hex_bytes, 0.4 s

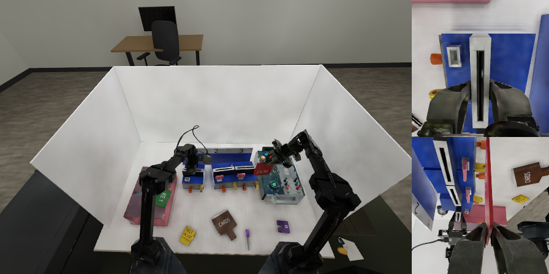R 285 732 515, -64 77 -8, 13 0 -99, 3. L -102 894 577, 1 100 -1, 7 1 100, 22. Camera 1010, -2 72 69, 100 3 0

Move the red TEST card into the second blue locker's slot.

800800800800800800FFF83081473E8077FC7CBE3B
